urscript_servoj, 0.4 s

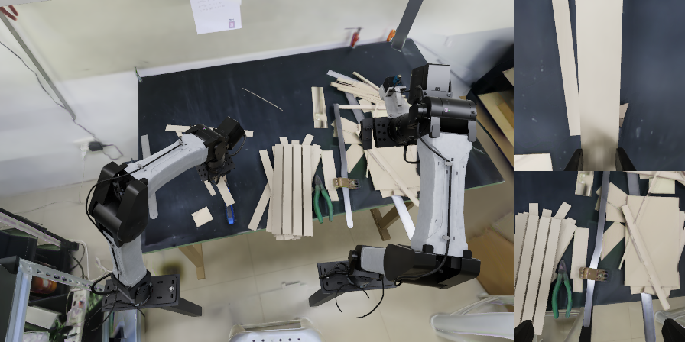R joints -12 75 97 -84 -6 -12, 269 -345 310, 47 0 -88, 2 -100 1, 95. L joints -40 111 87 -60 -12 -61, 322 83 85, 21 9 -97, 37 -93 -1, 26. Camera -128 -24 912, 47 -2 -88, -7 -100 -1
servoj([-0.2163, 1.3131, 1.6899, -1.4666, -0.1023, -0.2144]) # right
rq_move(0) # right
servoj([-0.6975, 1.9412, 1.5160, -1.0388, -0.2072, -1.0717]) # left
rq_move(186) # left

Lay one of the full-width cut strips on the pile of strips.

servoj([-0.9754, 2.1685, 1.8688, -1.1746, -0.2144, -1.0833]) # left
rq_move(197) # left
